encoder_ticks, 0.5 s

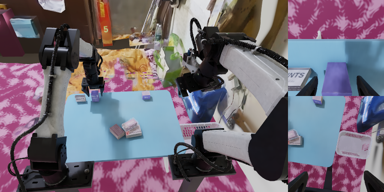R joints 1 51 50 -66 -1 -11, 196 -225 253, 40 1 -92, 19 -98 7, 91. L joints -7 141 103 -52 0 -8, 452 174 37, 0 0 -100, 2 -100 0, 64. Camera -255 11 649, 74 -10 -67, -10 -99 4
2056,2626,2614,1302,2040,1922,91,1968,3652,3222,1454,2047,1957,64

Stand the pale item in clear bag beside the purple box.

2441,2876,2621,1391,2162,1858,91,1983,3450,3109,1506,2027,1975,64
